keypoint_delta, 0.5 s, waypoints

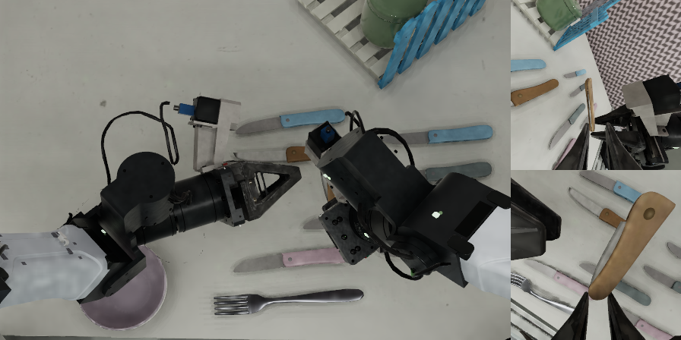R 99 767 207, -22 92 31, 81 0 58, 23. L 31 731 243, 92 18 35, 30 -89 -33, 20. Camera 853, -1 95 32, 100 1 0

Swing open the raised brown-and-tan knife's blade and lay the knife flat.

R505488502504491527466491502 L515500501500502500500501502
